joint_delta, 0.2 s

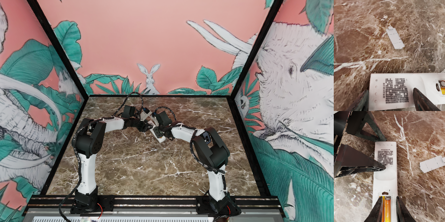R joints 37 114 76 -15 1 1, 403 -2 56, 48 35 -80, 59 -81 0, 21. L joints -21 124 76 -3 34 20, 463 66 26, 34 -68 -65, -79 -58 20, 64. Camera -119 -57 880, 63 0 -77, 1 -100 0

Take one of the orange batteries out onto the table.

R499512500496493498499 L500500500500500500499
